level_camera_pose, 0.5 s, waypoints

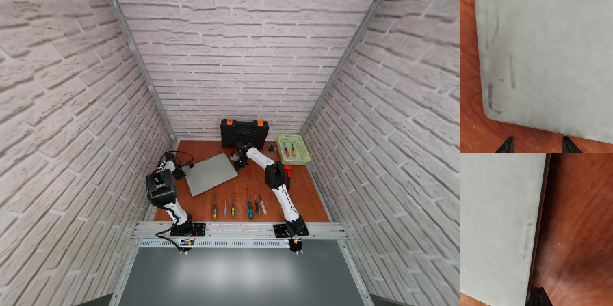R 62 867 526, -30 95 -10, 76 30 57, 0. L -353 861 482, 3 95 30, 50 25 -83, 39. Camera 892, 1 78 62, 100 -1 0
R516717381470595490576530557000 L412715370503595530550525417039

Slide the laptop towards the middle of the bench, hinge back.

R532700386467594505580524555056 L413718361512599509546502411091
